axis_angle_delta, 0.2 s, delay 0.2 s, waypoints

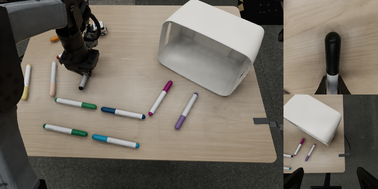R 278 -277 314, 47 1 -88, -2 -100 -2, 92. L 391 192 13, -4 2 -100, -17 -98 -1, 18. Camera 45 -12 567, 44 3 -90, 3 -100 -2

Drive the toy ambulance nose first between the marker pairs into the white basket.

right position: 0.0 0.0 0.0
left position: 1.7 0.1 4.6; rotation: 0.01 -0.36 -0.93 10.9; gripper: 3.7
